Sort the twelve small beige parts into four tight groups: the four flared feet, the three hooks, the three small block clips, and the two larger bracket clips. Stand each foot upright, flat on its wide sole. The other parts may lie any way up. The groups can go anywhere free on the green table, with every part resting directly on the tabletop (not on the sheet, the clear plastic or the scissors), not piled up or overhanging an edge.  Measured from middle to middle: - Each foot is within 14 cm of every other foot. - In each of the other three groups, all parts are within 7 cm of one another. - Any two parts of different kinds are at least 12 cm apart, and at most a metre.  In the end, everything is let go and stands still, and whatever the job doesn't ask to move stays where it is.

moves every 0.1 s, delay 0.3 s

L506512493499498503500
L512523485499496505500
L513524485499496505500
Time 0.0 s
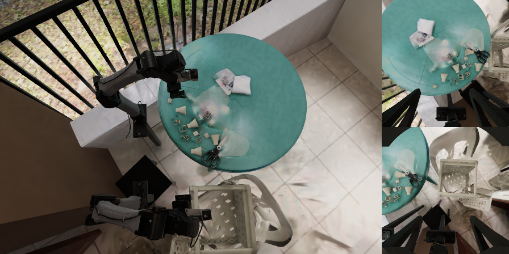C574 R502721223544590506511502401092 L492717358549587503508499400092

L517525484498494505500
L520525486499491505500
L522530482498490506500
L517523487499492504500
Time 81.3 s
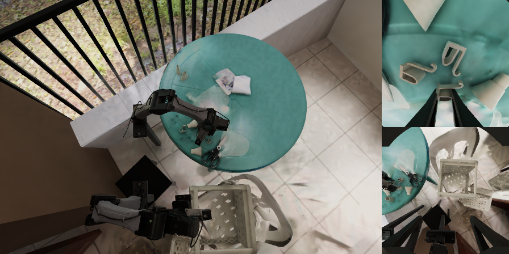C574 R502721223544590506511502401092 L521794325500600501412500548025

hold
L499500500500500500517
L499500500500500500517
L500500500500500500515
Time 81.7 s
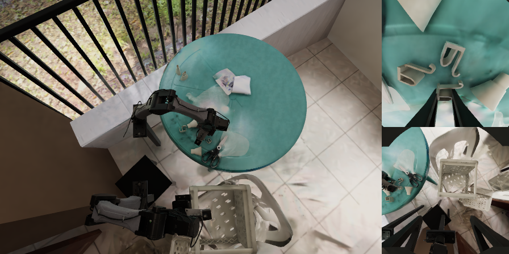C574 R502721223544590506511502401092 L521794325500600501413499550025

hold
hold
hold
L500484500500498500500
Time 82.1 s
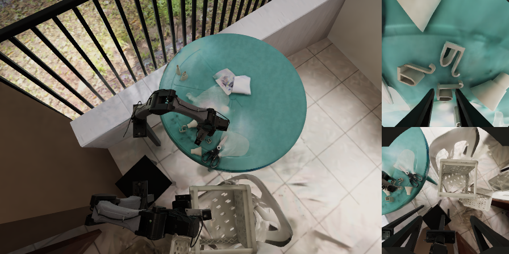C574 R502721223544590506511502401092 L521794325499600501413499550041

L500468500499497499500
L499465500496490496500
L499464500493483493500
L497465500491477490500
L497468500490474488500
L501472501489472486500
L505474502488471485500
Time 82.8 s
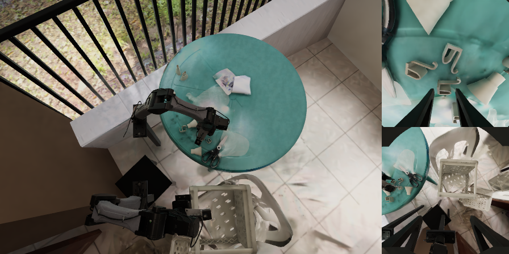C574 R502721223544590506511502401092 L520790325500600499411501545041

L507475502488470484500
L509474502487470483500
L509474502487470483500
L509474502487470482500
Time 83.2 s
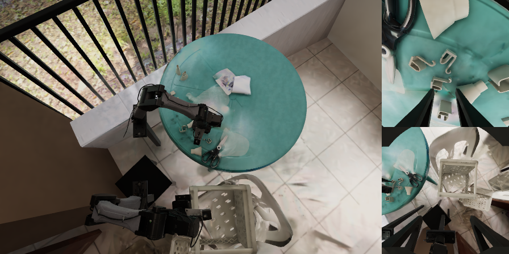C574 R502721223544590506511502401092 L515787325507599493403509524041

L509476503487470482500
L509476503487469482500
L511476503487469481500
L512476503487469481500
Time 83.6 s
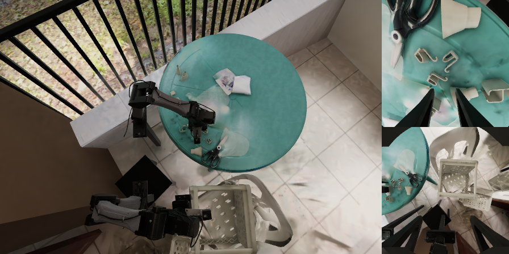C574 R502721223544590506511502401092 L512785325519598488402518498041

L512476503487470480500
L512476503487470480500
L512476504488470479505
L513476505489469479505
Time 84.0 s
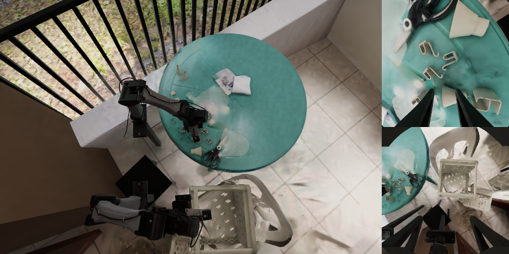C574 R502721223544590506511502401092 L508785326530594486408525471041

L513475504489469479500
L514475504489469478500
L514474505488469478500
L514474505488469478500
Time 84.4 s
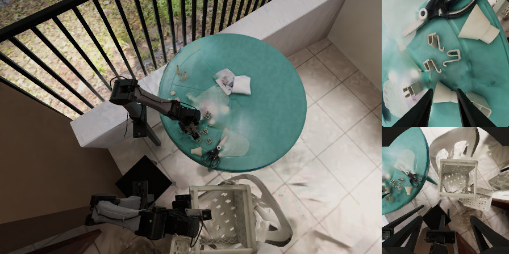C574 R502721223544590506511502401092 L504785327542590488421530447046

L514473505488469478500
L513473505488469477500
L512473506488468477500
L512473507488467477500
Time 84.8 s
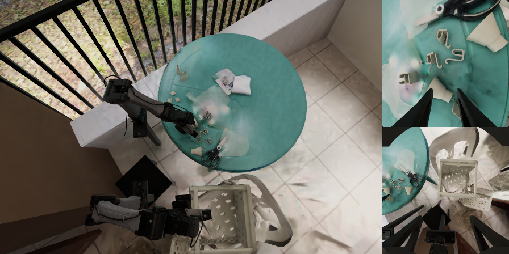C574 R502721223544590506511502401092 L501785327552585493439531427046

L512472508488467476506
L512472509487467476505
L510473509487467476500
L510472509486466476500
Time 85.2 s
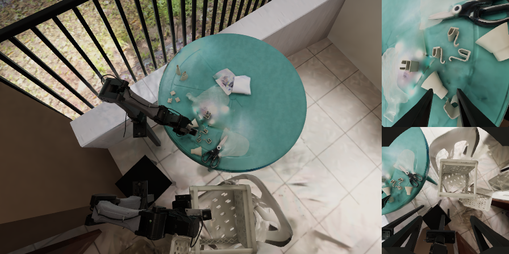C574 R502721223544590506511502401092 L498786328560580502461531413047

L509473509486466475500
L508473509486466475500
L506474510486466475500
L505476510486466476500
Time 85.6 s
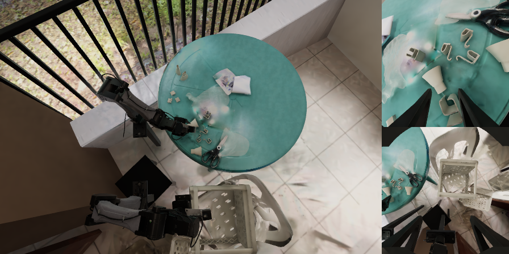C574 R502721223544590506511502401092 L496786328566574513487528405051

L503479511486466477500
L500484512487466479500
L501485512490473482500
L503486511492478484500
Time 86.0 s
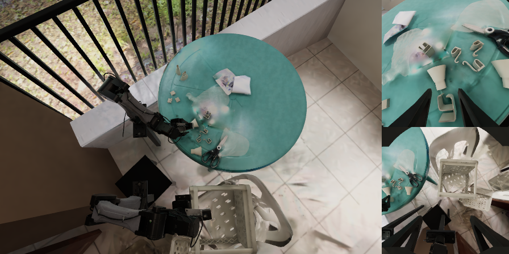C574 R502721223544590506511502401092 L495784329571566524515519403051

L505486509494482485500
L504489507495484487500
L503490506495486487500
L504489505496487488500
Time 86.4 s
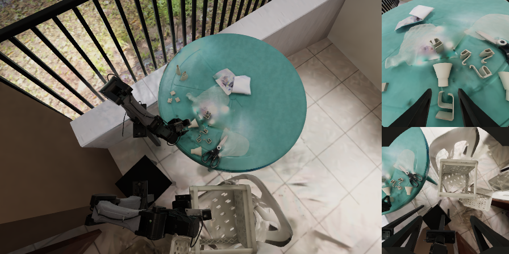C574 R502721223544590506511502401092 L493785330570562534536510407051

L505487504497490489500
L506486505498492490500
L507484504498493490500
L507484504499494491500
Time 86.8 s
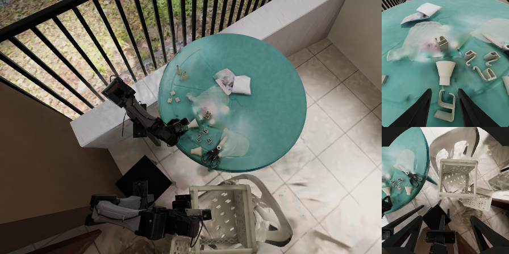C574 R502721223544590506511502401092 L492787331569561539544506411051

L507484503499494491500
L507485502499496492500
L506487500499497494500
L505490499499499495500
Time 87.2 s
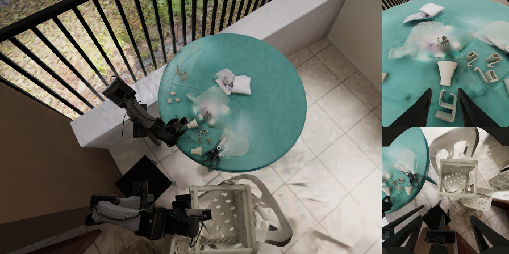C574 R502721223544590506511502401092 L491786332569560540548504412051

L504492498499500497500
L502496498
L502499498
hold
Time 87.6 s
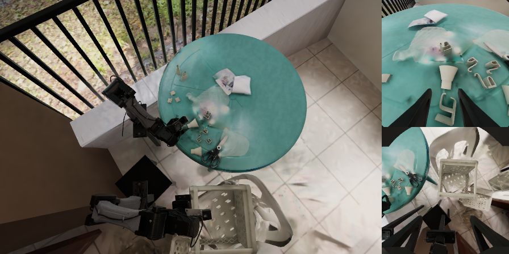C574 R502721223544590506511502401092 L493784333571556543551502414051

hold
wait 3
L504507501
L507513503
L507519505
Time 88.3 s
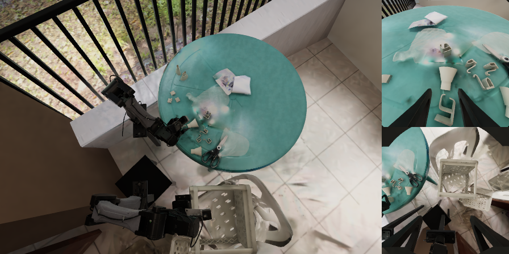C574 R502721223544590506511502401092 L493783332572555543551501414051

L505525508
L501521508
L500520507
L500519506
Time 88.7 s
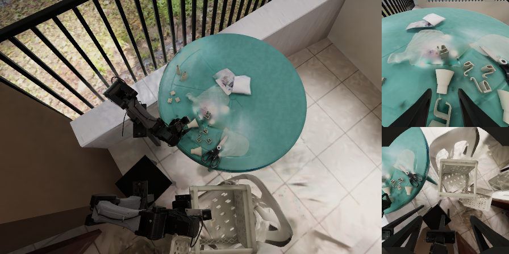C574 R502721223544590506511502401092 L496784332573553542550499413051

L498521507500500503500
L496521507500500504500
L497519507500500503500
L496518507500500504500
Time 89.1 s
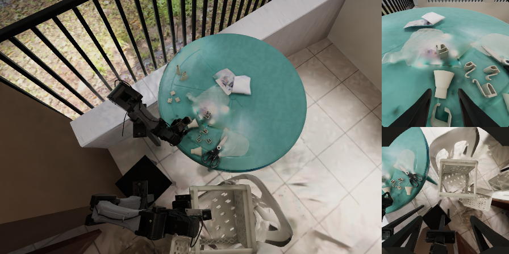C574 R502721223544590506511502401092 L498787332574553542550499413051

L496519508501500504500
L495519508501500504500
L494518508501500504500
L493515507500500505500
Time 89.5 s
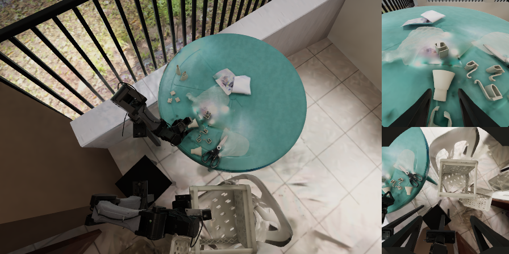C574 R502721223544590506511502401092 L499789333574553542550498414051

L493514507500500505500
L492514508501500505500
L492514508501500505500
L491514507501500505500
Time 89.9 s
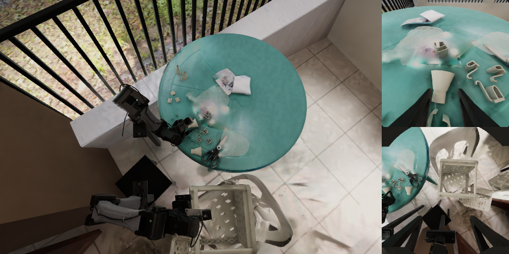C574 R502721223544590506511502401092 L500790333574552542550498413051

L491514507501500505500
L491513506501500506500
L491513505501500506500
L491513505501500506500
